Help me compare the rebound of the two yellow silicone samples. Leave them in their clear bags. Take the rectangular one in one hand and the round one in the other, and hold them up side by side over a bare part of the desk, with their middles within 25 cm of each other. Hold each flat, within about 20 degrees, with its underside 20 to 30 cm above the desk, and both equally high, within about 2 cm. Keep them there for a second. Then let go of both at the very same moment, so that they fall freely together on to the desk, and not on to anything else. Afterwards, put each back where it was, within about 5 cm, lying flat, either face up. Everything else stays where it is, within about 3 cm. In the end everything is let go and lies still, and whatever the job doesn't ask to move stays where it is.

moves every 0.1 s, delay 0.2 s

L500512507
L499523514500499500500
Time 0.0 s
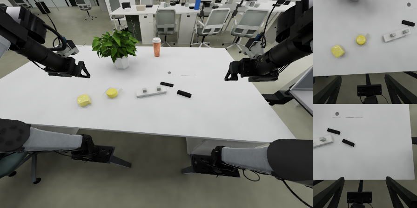C553 R583570330505589546600499491092 L407571344505590544599500489092

L498542524501497500500
L498553530501496500500
L499563532500494499500
L499566534500493499500
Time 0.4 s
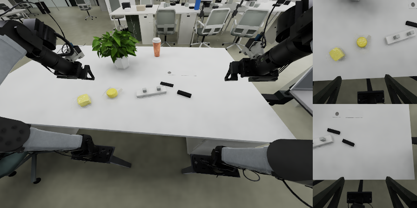C553 R583570330505589546600499491092 L406583352504589546599501490092

L499569535500492499500
L499570535499492499500
L498566532499492499500
L498563530499493499500
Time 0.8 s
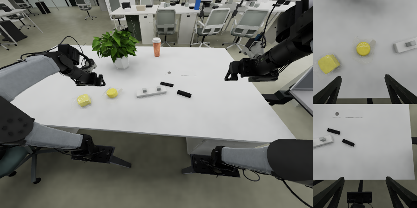C553 R583570330505589546600499491092 L406603365502587549600501494092

L499550523499494499500
L500538517499496499500
L501520510500497499500
L501508505
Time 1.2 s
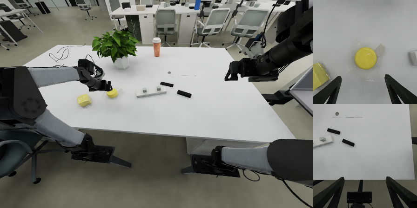C553 R583570330505589546600499491092 L405623375499587549600501500092

L502502502
L502501502
L502501502
L502501502
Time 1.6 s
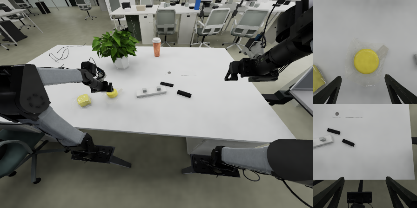C553 R583570330505589546600499491092 L405626376499588548600501501092

L502501501
hold
hold
hold
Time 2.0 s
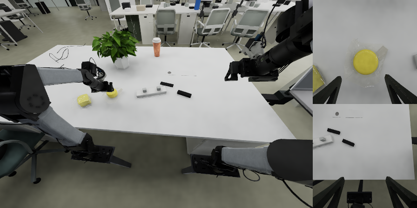C553 R583570330505589546600499491092 L405626376499587549600500502092

hold
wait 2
L502512506
L505525511
L505536513
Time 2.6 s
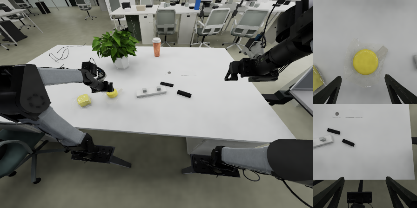C553 R583570330505589546600499491092 L405627377499587550600500502092

L502539513497500500500
L499529512
L499520511
L499506509
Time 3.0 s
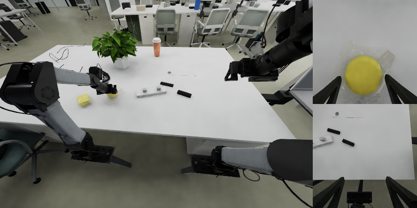C553 R583570330505589546600499491092 L407639382499587549600500501092

L499498508
L499493508
L499493508
L499493508
